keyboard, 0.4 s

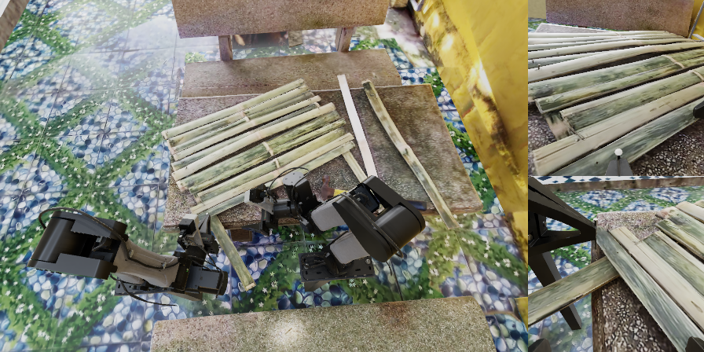R -52 800 294, -92 39 6, 6 1 100, 92. L -166 789 266, 17 17 97, 98 -17 -14, 1. Camera 856, 0 89 46, 100 0 0

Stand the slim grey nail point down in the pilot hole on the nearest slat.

L> a3 w6 q2 x1
